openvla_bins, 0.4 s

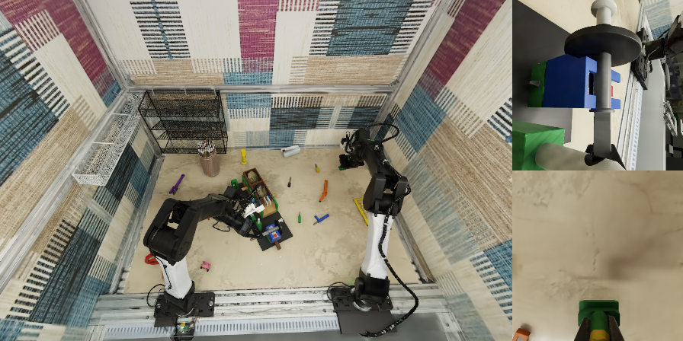R 436 -24 1073, -5 29 96, 99 -12 9, 14. L 11 251 835, 82 55 16, 26 -10 -96, 12. Camera 889, 0 -63 -78

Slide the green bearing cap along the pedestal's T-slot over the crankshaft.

128 128 128 128 128 128 0 128 134 134 128 127 128 0
